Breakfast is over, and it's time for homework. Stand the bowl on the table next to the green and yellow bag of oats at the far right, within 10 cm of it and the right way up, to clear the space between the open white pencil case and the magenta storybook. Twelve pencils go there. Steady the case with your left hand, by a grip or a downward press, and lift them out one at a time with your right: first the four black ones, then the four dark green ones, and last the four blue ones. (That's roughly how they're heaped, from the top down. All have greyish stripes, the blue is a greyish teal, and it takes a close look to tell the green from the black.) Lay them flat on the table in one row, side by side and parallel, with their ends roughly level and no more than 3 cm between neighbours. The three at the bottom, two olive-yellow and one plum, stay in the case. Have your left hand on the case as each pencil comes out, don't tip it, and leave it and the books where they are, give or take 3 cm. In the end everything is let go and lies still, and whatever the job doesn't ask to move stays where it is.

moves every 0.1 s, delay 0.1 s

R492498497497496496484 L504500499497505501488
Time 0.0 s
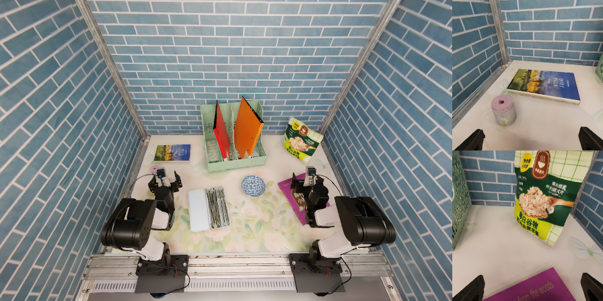C550 R595690375511520597599488491091 L426687372471514595596502529091

R485496493494493492484 L508500498494509503488
R476493489491488488471 L513500497490515505478
R471494486488486484479 L516502496486519507484
R469502485483484482473 L519508496483522508475
R468507485481484481484 L522511497481523508483
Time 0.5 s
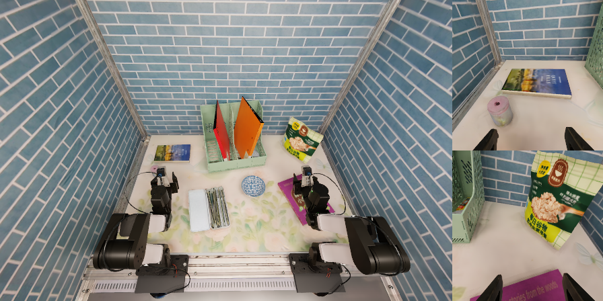C550 R586685371500527596596474507045 L430685371485522596599508513053

R470509485480484480491 L524513498480524508488
R470511483480484480500 L524513496480525508500
R472510482480484479500 L524512495480525508500
R472508481481484479500 L523511493481525508500
R474506481482485479500 L524510492482526507500
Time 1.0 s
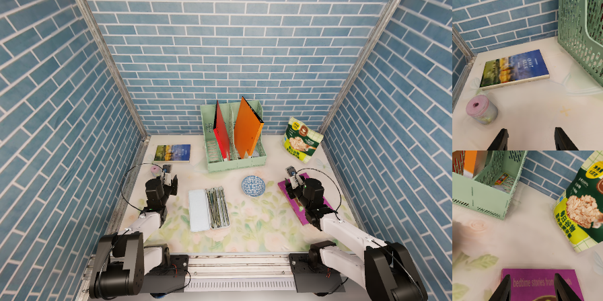C550 R573686366487546588585459533041 L436688371506540591598516487046

R475506481483486479500 L523509491482526507500
R476506481484486479500 L523507490483525507500
R477506481485486479500 L523507490483525507500
R478507481485486479500 L523510488483525507492
R478507482485486479500 L522512487482525507492
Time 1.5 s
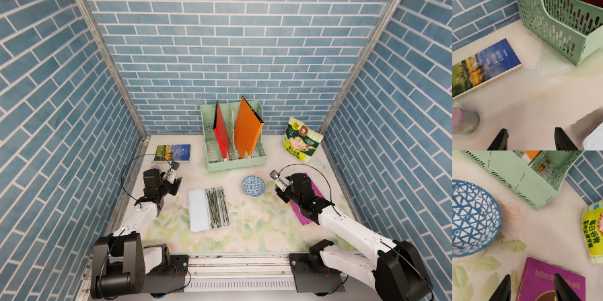C550 R560687359482564574564451559041 L443689369525558578588519457042

R478507482485486479500 L521511487482525506480
R478506482485486480500 L522509487483525506484
R479507482486485480500 L522508486483525506478
R480507482486485480500 L522509484483525506485
R480509481486485479500 L523509484483526505485
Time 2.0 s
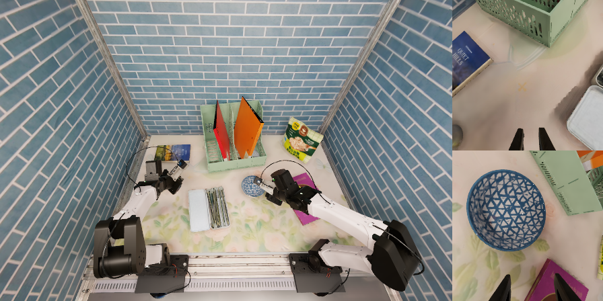C550 R548690353484580557539452579041 L448692368536574556572516433007

R479509481486485479500 L523509483482526505493
R479509481486485479500 L523508482482525505500
R482509482486486480500 L522507481483524504500
R490506486490490485500 L517505482487519502500
R494506487491491486500 L515506482486518502500
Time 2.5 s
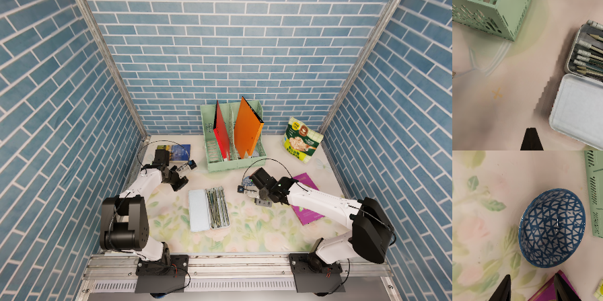C550 R536694347493591540511461591041 L454696366542586530549506413000

R496505487492491487500 L514505483486517503500
R493503489493492489500 L515503486487516502500
R497501492495494492500 L513503486488516503500
R502499495497497494500 L511504484487515503500
R504499497498498495500 L510504484487514504500
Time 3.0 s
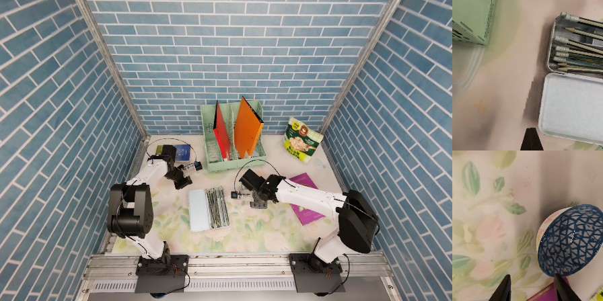C550 R533696345498594534502466594041 L459698365542590513533498406000

R504498498498498496500 L508503485489512503500
R503498498499498497500 L508503484489511503500
R503498499499499497500 L508503485489511503500
R502498499 L508503486488512503500
L506502487490509502500
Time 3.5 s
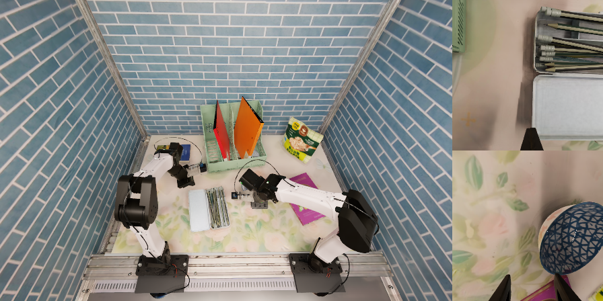C550 R534695344500594533501467594041 L462700364539592501522492403000

L503500487492506501500
L501498486494504500500
L502497488494503500500
L502497489495502500500
L502497490495502500500
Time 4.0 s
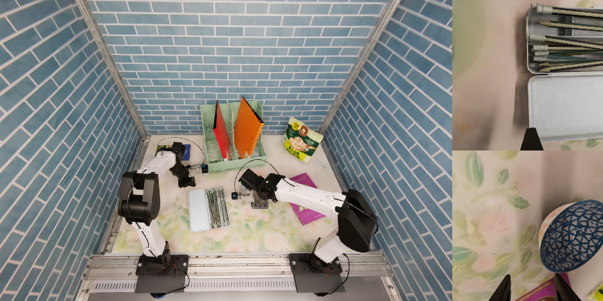C550 R534695344501594533500467594041 L462700363538593497519489402000

L502498491495502499500
L502498494497501499500
L501500496
L501500498
L502500499
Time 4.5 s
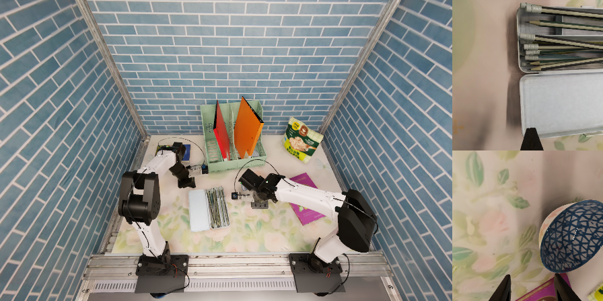C550 R534695344501594533500467594041 L462700361537593493517486403000

hold
hold
hold
R500510508 L509502503
R501519515 L517503507502500499500
R501527519 L524504510504500499500
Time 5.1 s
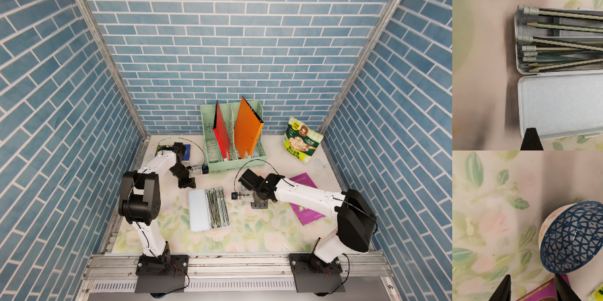C550 R533697345501594533499467594041 L464700360538592492516485402000

R503531519 L526502515506498498500
R502531514 L525502518507497498500
R500529512 L524503519507496498500
R499520507 L524505518507496498500
R500512504 L523506518507496497500
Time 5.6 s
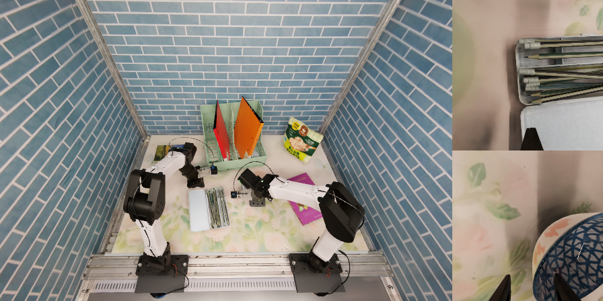C550 R534707352502594534499466594041 L475702364540592497514490401000

R501506501500499502460 L517509515504496498500
R503505499499499501460 L511514511500496500500
R506491499498500500481 L506515507498497501500
R507477498 L503513506498497501500
R519470504 L501507507
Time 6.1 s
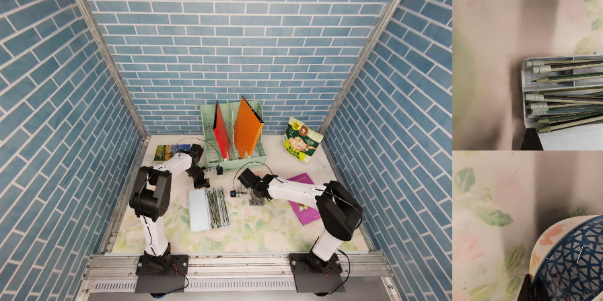C550 R534706352502595532499468595005 L479707364539592494516487402000

R528466512 L500504508501498500500
R529467517502500502496 L501503508
R530471522504499503496 L500502508
R528476524505497503496 L500500508
R532480527505497503496 L500499508
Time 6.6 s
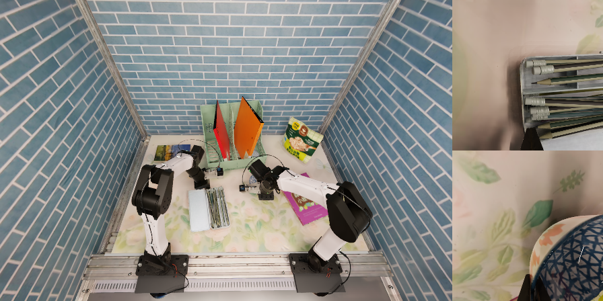C550 R546701357503596528501472596005 L479709364539592493516486402000

R524483522505497502496 L501499508502498500500
R523484523505496503496 L501498508502498500500
R524484526506496503496 L500499507
R529483531506497503496 L500499505
R523483528507498503496 L499500502
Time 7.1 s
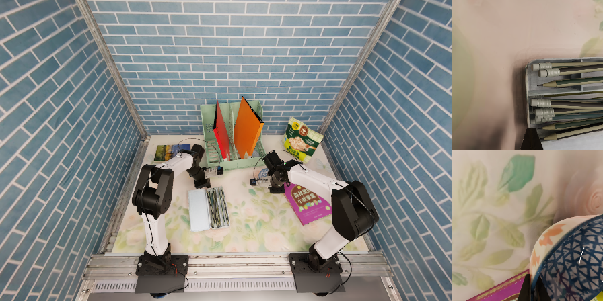C550 R560701363504597526501474597005 L479708366540592495517488402000

R521482531508497503496
R521484534507496503496
R525485539507496503496
R521486535507497502496
R520488535507497502496
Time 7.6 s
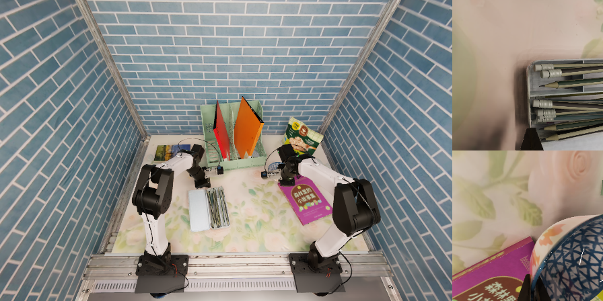C550 R572700373503596527502473596005 L479708366540592495517488402000

R520488535506496502496
R524487541506496502496
R521487535506498502496
R520492531506498501496
R516497527505497502496
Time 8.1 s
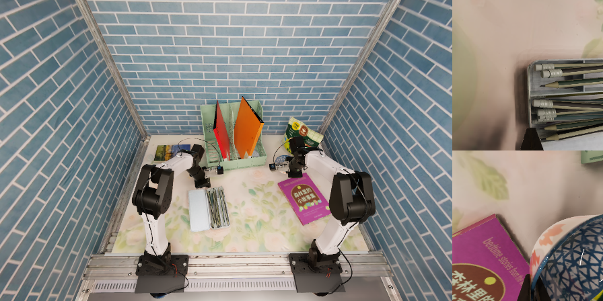C550 R582700383503596528501472596005 L479708366539592496517488402000

R515501528504497502496
R513497526505498502496
R507498522507498501496
R502498518508498502496
R500500517507498502496
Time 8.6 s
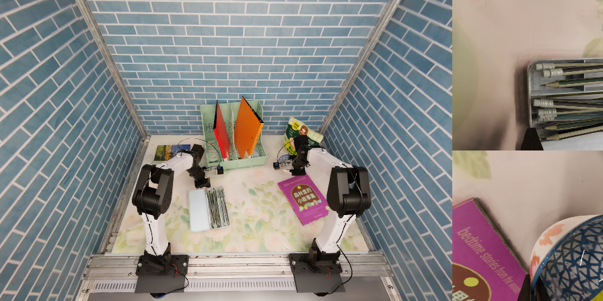C550 R587703388502596528500472596005 L479708366539592496517488402000

R500504514506499502496
R501506510504499501496
R501503509504500501496
R501502508505500501496
R501504507504500502496
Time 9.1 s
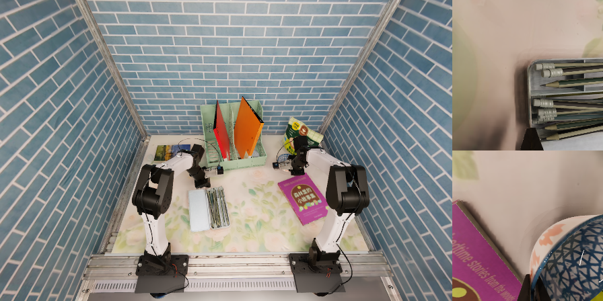C550 R587706390501595530499470595005 L479708366539592496517488402000

R501506506504500502496
R501506504
R501506502
R501505500
R501505499
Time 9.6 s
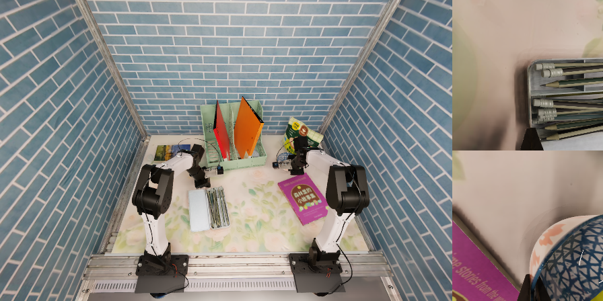C550 R587707391501594533499467594005 L479708366539592496517488402000

R500505499
R501504498
R500504498
R500504497
R500504496
